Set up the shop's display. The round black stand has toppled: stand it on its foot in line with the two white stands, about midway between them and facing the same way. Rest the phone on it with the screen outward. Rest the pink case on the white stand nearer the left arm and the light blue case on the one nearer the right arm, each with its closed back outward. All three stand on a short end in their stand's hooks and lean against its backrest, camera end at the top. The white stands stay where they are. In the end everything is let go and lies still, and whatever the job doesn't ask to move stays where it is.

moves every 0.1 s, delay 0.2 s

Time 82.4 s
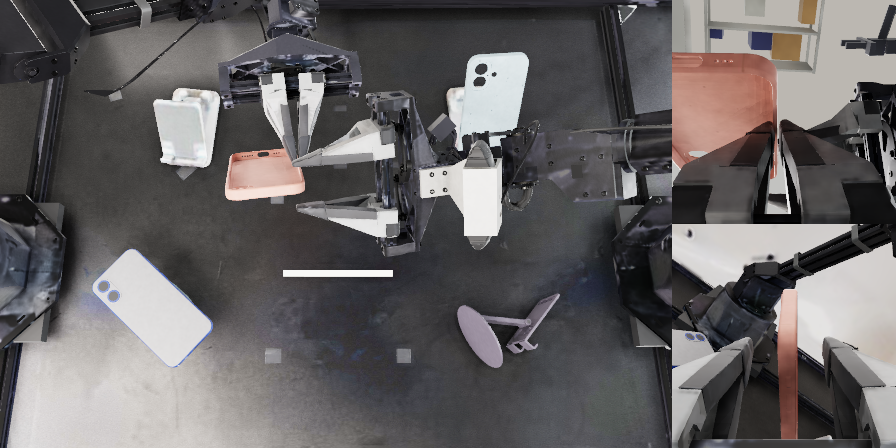C574 R488635296401493487494439579038 L489653311511511401599506511002

R495499500
R499499501
R500498500
hold
hold
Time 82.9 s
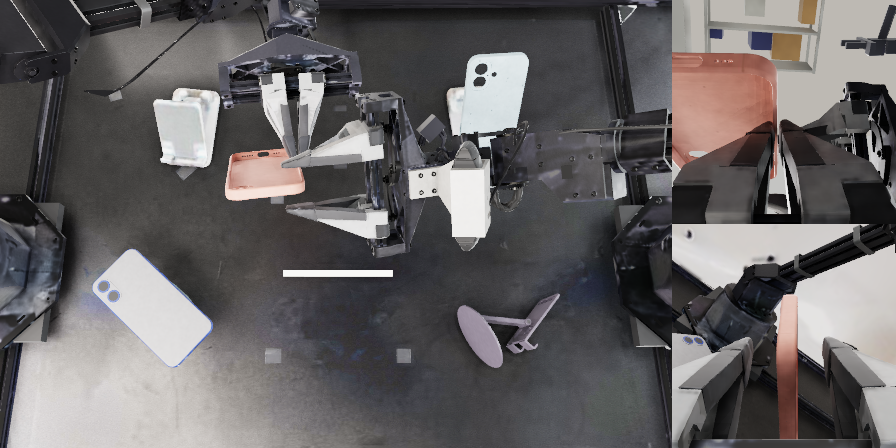C574 R486635296401493487494439579038 L489653311511511401599506511002

R500498500
hold
hold
R500498500
R500497501
R500498501
hold
R501498501
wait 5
R500500500499500500462
R500501500499500500462
R500501500500500500477
R500501500500500500490
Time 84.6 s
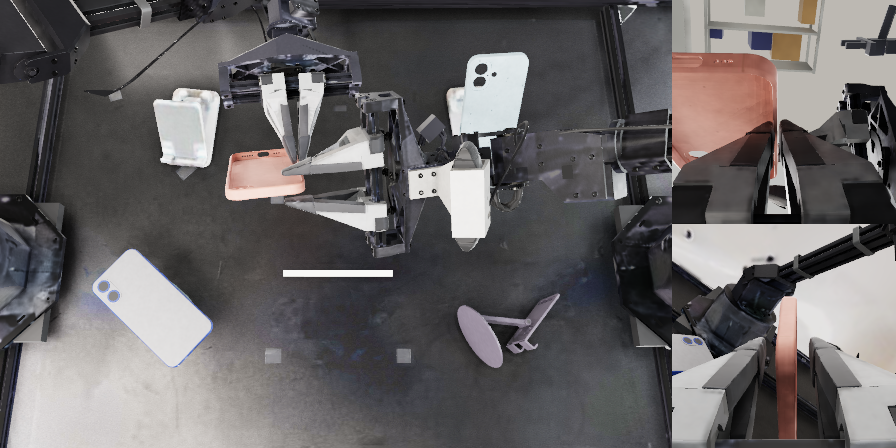C574 R486635296401493487494439579017 L489653311511511401599506511002

R500501500500500500490
R500501500499500500490
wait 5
L500499500501500499516
L500500500501500499516
L499500500500500499510
R500502500
hold
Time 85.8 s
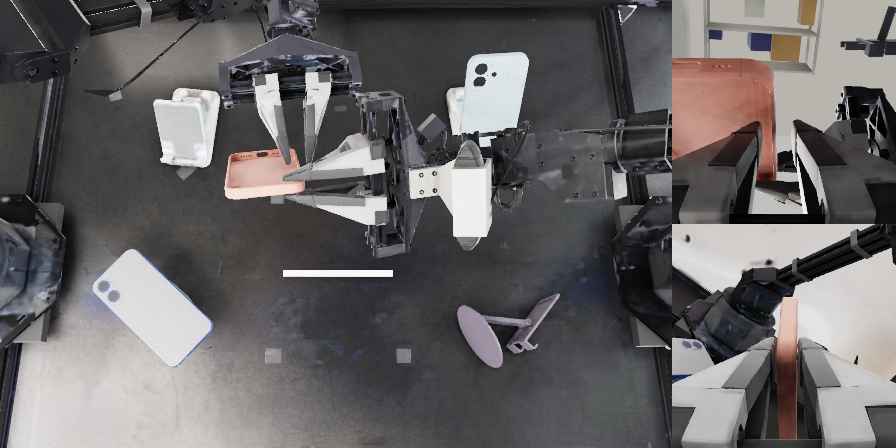C574 R486634296401492487495440580011 L489653311511511401599506512016

hold
hold
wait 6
L499491507
L497484514500501501500
L498477522
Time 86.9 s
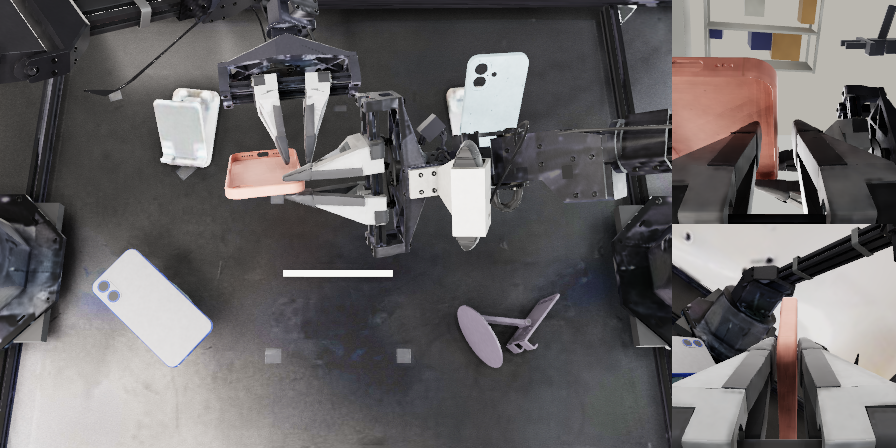C574 R486635296401493487494440580011 L488653311511510401599506511016

L499474525
R493502507495501499490 L494473520502500498500
R487504514489502498490 L488474514503501497500
R481504520486504498490 L480472503506501496533
R479504524486505498490 L474470494509502496533
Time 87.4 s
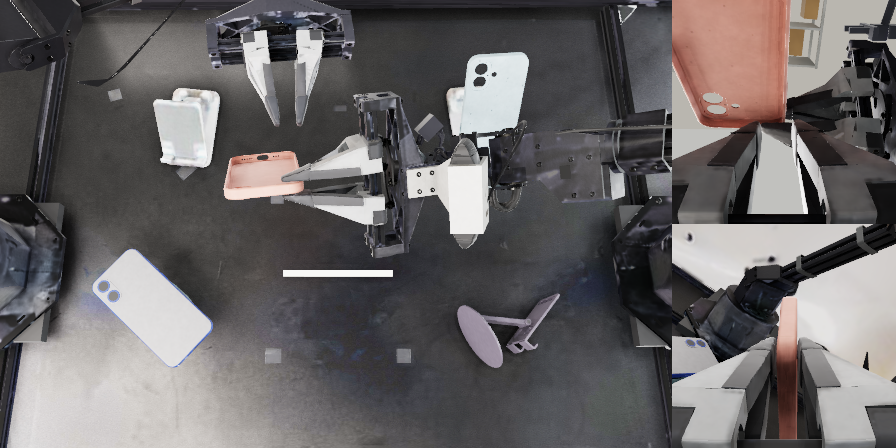C574 R485636296401493488493443582011 L486644319510510401599506511016

R482503522488504499490 L475476490508502497520
R482502520489503499490 L475480484507502497500
R482502520489503499490 L473482480507502497500
R481503520488503499490 L471481478508502497500
R487501516492503500490 L480487484506501498500
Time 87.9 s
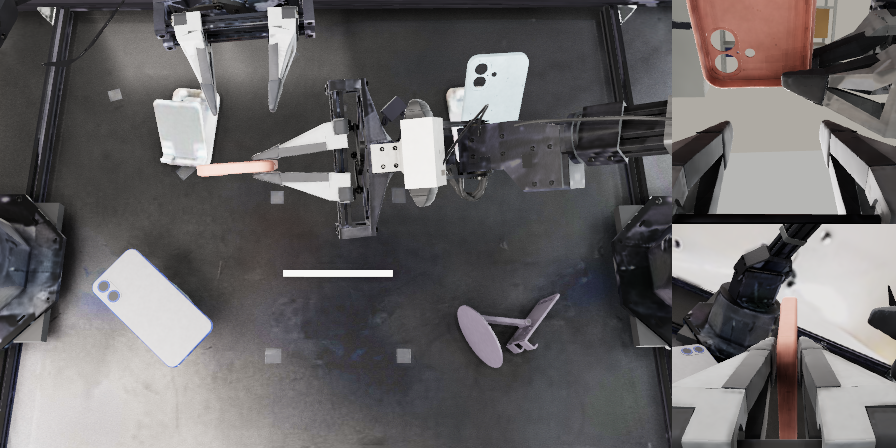C574 R477638303400495493495462592011 L476633316508519402600500508049

R487500517492503500490 L480489482505502498500
R485500519491503500490 L478490478506502498500
R483502520489503500490 L474487474507502497500
R488500517492503500490 L482491479505502498500
R488500517492503500490 L482493478505502498500
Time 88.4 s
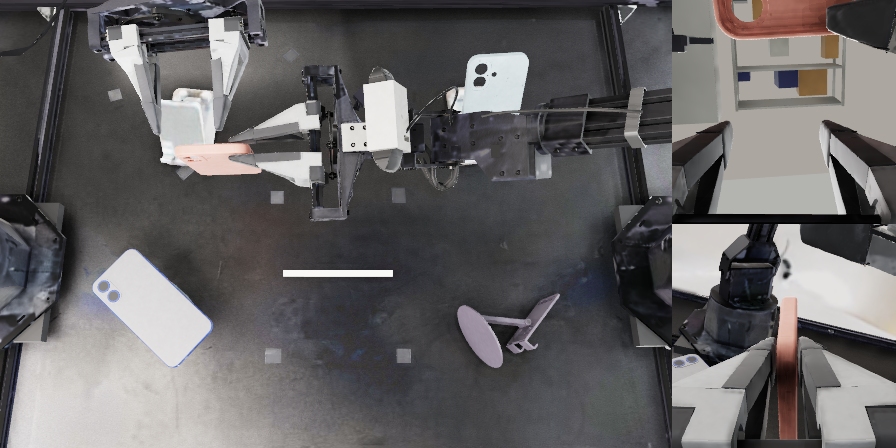C574 R471641309400497496497478597011 L465626308508527404600494506049

R485501519491504500490 L479493475505503498500
R484502522489504500490 L475491471506503497500
R488500518492503500490 L482494478504502498500
R488499518492503501490 L482496479504502498500
R486500519491503501490 L479497476505502498500
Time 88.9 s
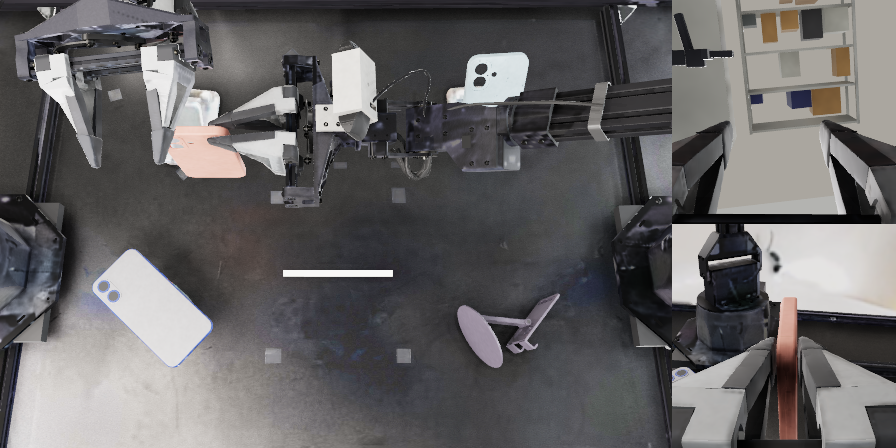C574 R465644315400499501501494600011 L454620298507535407599489504049

R485502521490503500490 L475494472506503498500
R489499517493503500490 L483497479504503499500
R489499519493503501490 L482498479504502499500
R487500520491503501490 L479498478504501499500
R485502523490503501490 L475496474505502498500
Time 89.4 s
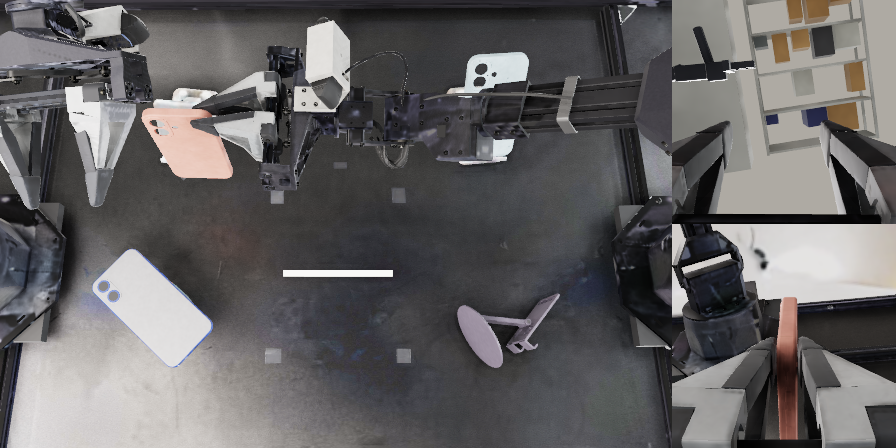C574 R459647321400501504504509599011 L444616288507541409599483500049

R490499519494503501490 L483499481503502499500
R490499519494503501490 L483500481503502499500
R488500521492503501490 L481500480503501499500
R488500523492503502490 L479499478504501499500
R491499522494503502490 L483500482503501500500
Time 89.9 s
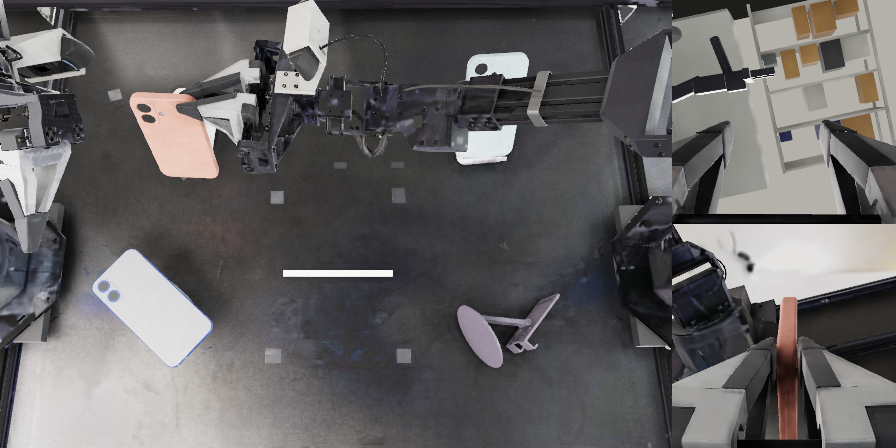C574 R454651328400503507508525597011 L433614277509547412597477497049

R493499521496502502490 L493502491
R494498518497501501490 L501503499
R495498518498501501490 L505504502499500503500
R496496516 L506504503499500503500
R497495515500501502490 L506504503498500504500
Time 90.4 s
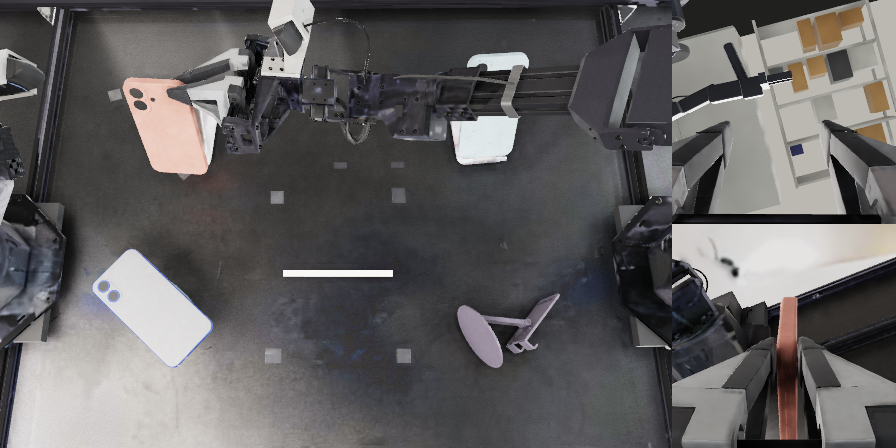C574 R450655335401504509510536593011 L426612271510551415596473495049

R498494513500501502490 L506504503498500504500
R498495511 L505503502499500503500
R498493512500501502490 L503502501
R497493511
R498492509
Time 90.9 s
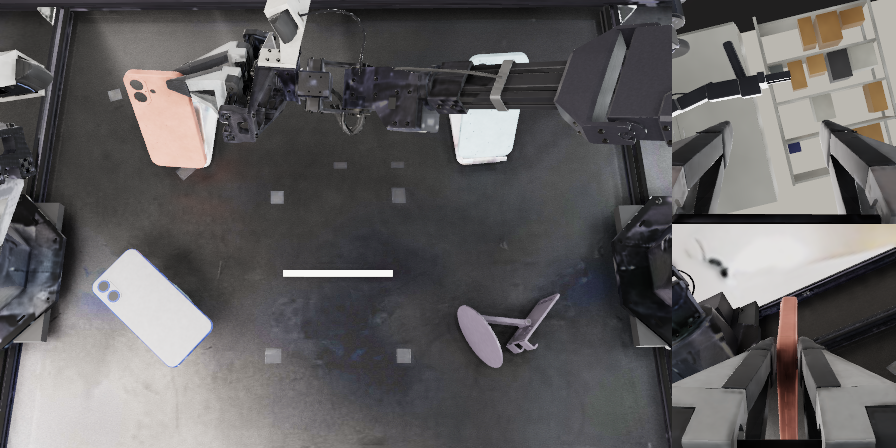C574 R449658339401505510511539592011 L427613272508550414597475495049

R499490507
R500489505
R500487504
R500487505
R500487505
R500489504
R500491503
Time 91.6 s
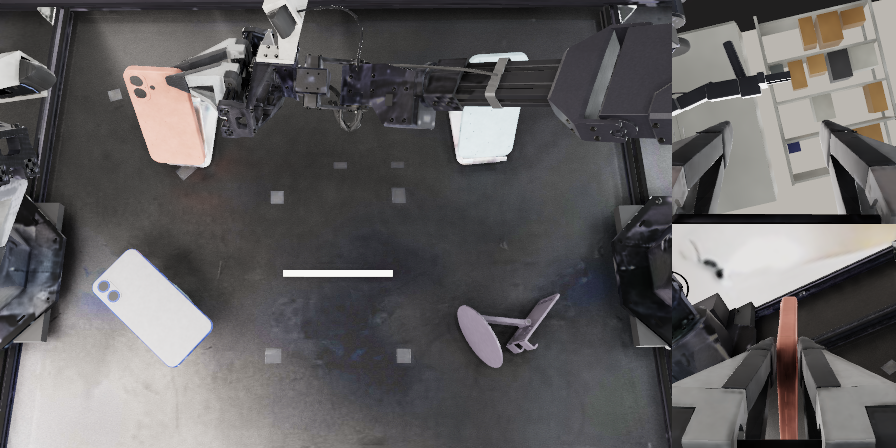C574 R449658340401505510511539591011 L428613272508550414597476495049

R500492501
R500493500
R500495500
R500495500
R500495500
R500495500
R500496500
R500496500
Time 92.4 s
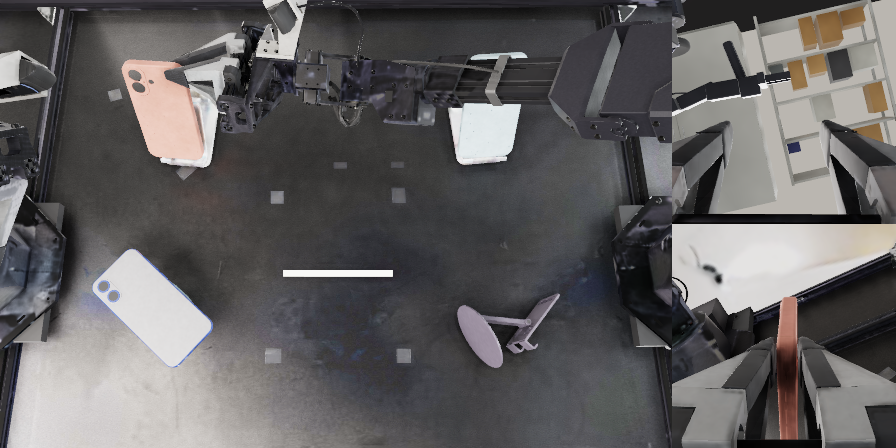C574 R449657341401504511511539592011 L428613272508550414597476495049

hold
hold
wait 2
R501503503499501500490
R501503505
R501505504
